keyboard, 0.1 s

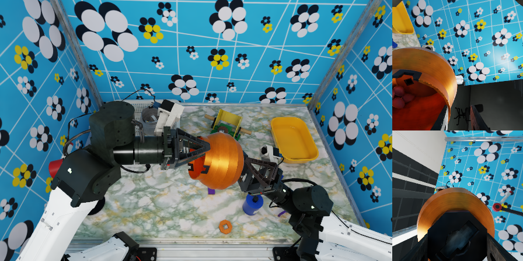R 129 503 288, -81 -45 39, -37 89 25, 66. L 23 394 264, 98 17 15, 20 -95 -25, 29. Camera 876, 2 78 62, 100 -2 0

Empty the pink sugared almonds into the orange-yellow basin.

R> d1 r3 s1 j1 x41 L> a8 r4 s2
